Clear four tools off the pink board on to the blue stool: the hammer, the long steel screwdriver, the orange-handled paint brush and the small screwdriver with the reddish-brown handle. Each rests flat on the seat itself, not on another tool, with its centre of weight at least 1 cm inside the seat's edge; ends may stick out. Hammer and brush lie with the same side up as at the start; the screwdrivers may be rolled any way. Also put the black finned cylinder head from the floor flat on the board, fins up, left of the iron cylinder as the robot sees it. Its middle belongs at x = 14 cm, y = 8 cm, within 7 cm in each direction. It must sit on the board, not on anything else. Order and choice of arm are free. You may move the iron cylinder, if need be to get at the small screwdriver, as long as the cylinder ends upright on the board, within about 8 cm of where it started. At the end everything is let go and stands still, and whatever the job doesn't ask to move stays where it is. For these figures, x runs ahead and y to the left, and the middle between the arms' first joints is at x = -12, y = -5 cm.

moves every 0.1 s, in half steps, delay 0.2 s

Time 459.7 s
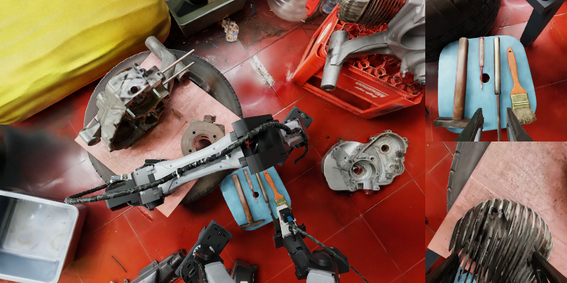C583 R455674242480598501507501600084 L554689213477576561594501534028

R514488502501500494500
R514474502
R513462501
R516446498
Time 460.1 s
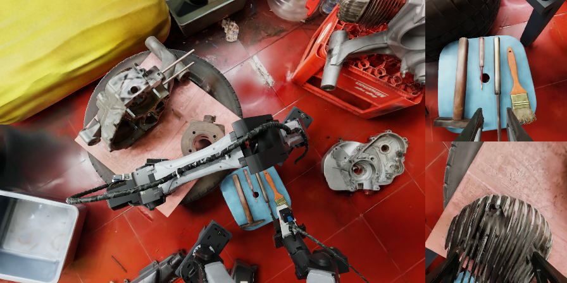C583 R456675243482598501507500600084 L554689213477576561594501534028

R518430497
R518418497
R520410498
R520416500
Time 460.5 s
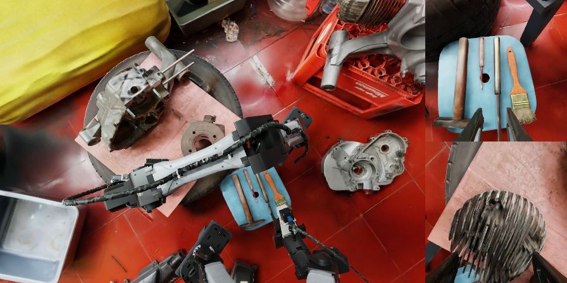C583 R458671242484599502506499600084 L554689213477576561594501534028

R521426502
R518446502
R514460502
R510468500
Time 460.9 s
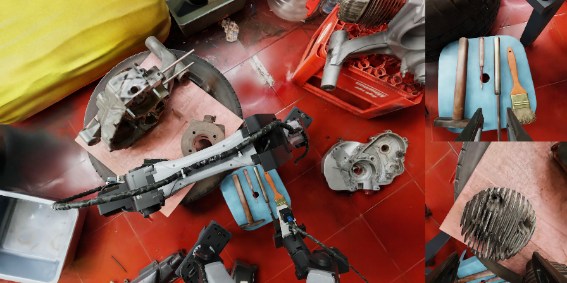C583 R459663242483599502506499600084 L554689213477576561594501534028

R507468500
R504468499
R503468498
R502470499
